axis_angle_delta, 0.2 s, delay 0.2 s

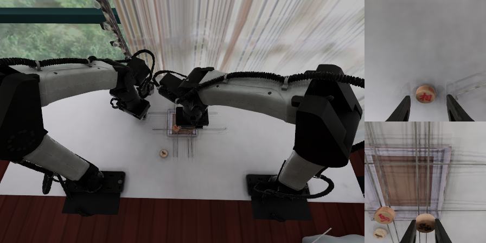R 194 -17 54, 0 0 -100, 4 -100 0, 24. L 252 189 24, -1 0 -100, -46 -89 0, 47. Camera -38 2 614, 41 2 -91, 2 -100 -1

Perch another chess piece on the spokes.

right position: 0.0 0.5 -0.7; rotation: 0.43 0.23 -0.87 0.9; gripper: 1.7
left position: 0.1 0.4 -0.6; rotation: 0.27 -0.47 -0.84 0.9; gripper: 4.8
